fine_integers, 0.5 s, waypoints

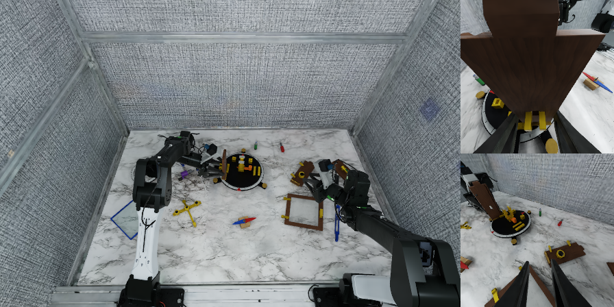R 367 -231 142, 77 52 -38, 56 -83 0, 32. L 455 88 85, -10 -93 -35, -99 11 -2, 52. Camera -119 60 885, 63 0 -78, -1 -100 0
36656,-23082,14198,-22609,-6938,-15212,3151,45467,8823,8462,13591,-15435,9643,5191

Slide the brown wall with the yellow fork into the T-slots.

36617,-23019,14135,-22673,-6954,-15212,3256,46811,8820,8362,13621,-15347,9604,3816
